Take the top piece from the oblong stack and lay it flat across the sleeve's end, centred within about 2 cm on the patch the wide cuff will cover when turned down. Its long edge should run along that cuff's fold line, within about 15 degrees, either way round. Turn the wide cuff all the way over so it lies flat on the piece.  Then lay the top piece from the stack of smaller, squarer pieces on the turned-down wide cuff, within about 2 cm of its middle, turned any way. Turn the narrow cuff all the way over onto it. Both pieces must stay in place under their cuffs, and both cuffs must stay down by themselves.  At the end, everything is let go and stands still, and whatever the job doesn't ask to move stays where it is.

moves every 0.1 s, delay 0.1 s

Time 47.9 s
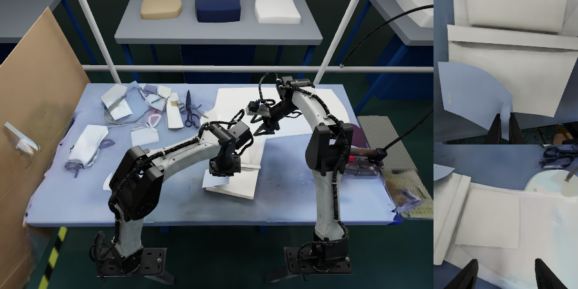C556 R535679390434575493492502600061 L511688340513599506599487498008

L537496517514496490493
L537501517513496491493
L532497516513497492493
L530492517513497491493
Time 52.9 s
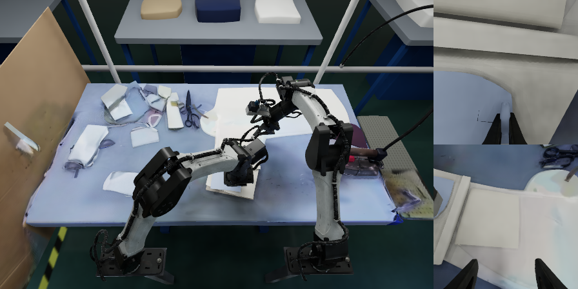C556 R535679390434575493492502600061 L520701340512599511599488501008

L525487512510499489493
L525487511510499488493
L525487511510499488493
L500500500500500500493
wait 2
L503499500
L503493500
L503487500
L503482500
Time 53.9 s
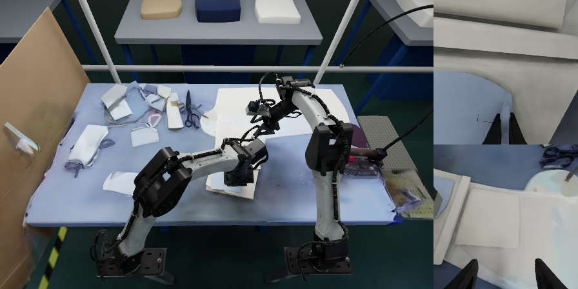C556 R535679390434575493492502600061 L520701340511599511599488501008

L503476500
L503477500
L503479501502500498493
L505480502503500497493
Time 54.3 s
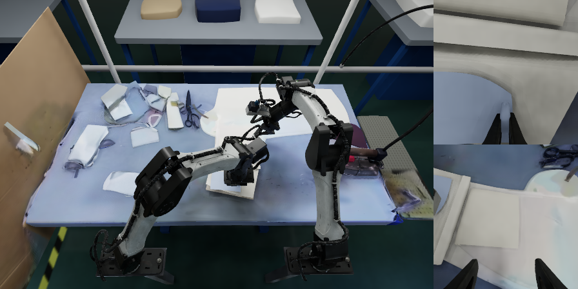C556 R535679390434575493492502600061 L520700339509599508600491501008

L506481503504500496493
L506481504504500496493
L506481504504500496493
L506481504504500496493
